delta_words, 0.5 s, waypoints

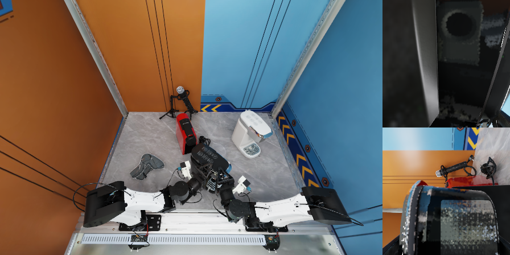R 122 701 293, -23 1 97, 1 100 -1, 94. L 78 699 310, 72 1 69, 1 -100 1, 94. Camera 896, -1 78 63, 100 1 0

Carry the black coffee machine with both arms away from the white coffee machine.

R right 5 down 1 near 33 ccw 7 open 1 L left 24 near 18 ccw 1 open 1
